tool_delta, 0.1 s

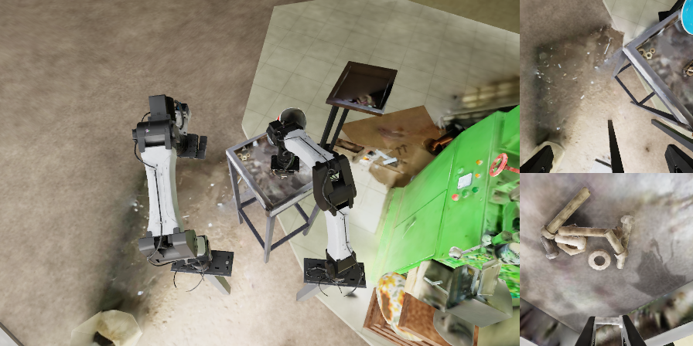R 100 925 518, 3 100 -6, 100 -3 -7, 22. L -213 687 478, 5 88 46, 100 -1 -9, 95. Camera 988, 1 87 50, 100 -1 0

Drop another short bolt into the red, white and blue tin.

R495499501498497501496 L500500500
